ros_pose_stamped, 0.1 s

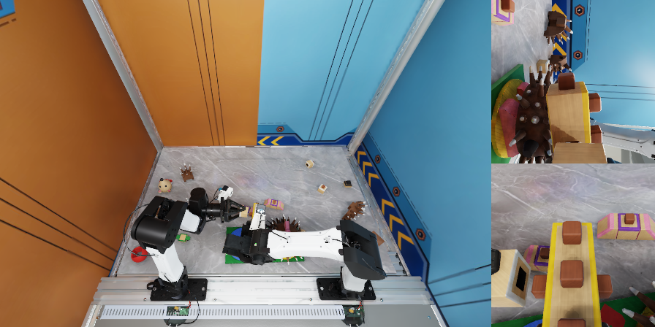R 205 21 138, 81 -5 -59, -14 -98 -11, 31. L 258 72 134, 2 -100 -6, 3 -6 100, 32. Camera -124 56 884, 65 0 -76, 0 -100 -1
right_pose: {position: {x: 0.2052, y: 0.0214, z: 0.1379}, orientation: {x: -0.886, y: 0.088, z: -0.455, w: 0.016}}
right_gripper: {position: 0.0314}
left_pose: {position: {x: 0.2584, y: 0.0719, z: 0.1343}, orientation: {x: 0.728, y: 0.017, z: -0.004, w: 0.685}}
left_gripper: {position: 0.0315}

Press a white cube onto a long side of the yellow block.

right_pose: {position: {x: 0.2101, y: 0.0154, z: 0.1384}, orientation: {x: -0.869, y: 0.079, z: -0.488, w: -0.007}}
right_gripper: {position: 0.0000}
left_pose: {position: {x: 0.2587, y: 0.0719, z: 0.1345}, orientation: {x: 0.728, y: 0.017, z: -0.003, w: 0.686}}
left_gripper: {position: 0.0000}
